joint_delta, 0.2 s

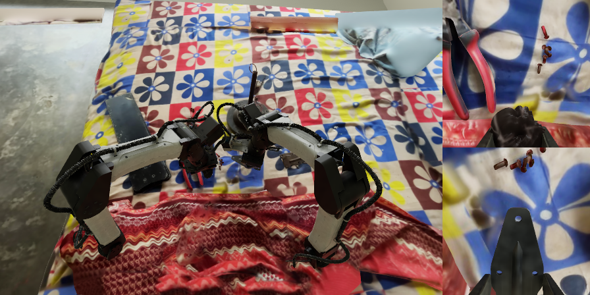R joints 32 105 80 -57 -4 -46, 306 -106 77, 7 13 -99, 98 -21 4, 46. L joints -46 99 74 -49 -2 -63, 263 46 98, 22 -17 -96, 27 -94 22, 38. Camera -145 -6 864, 54 0 -84, 4 -100 2

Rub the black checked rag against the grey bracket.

R506532467517516503454 L498523515476503506462
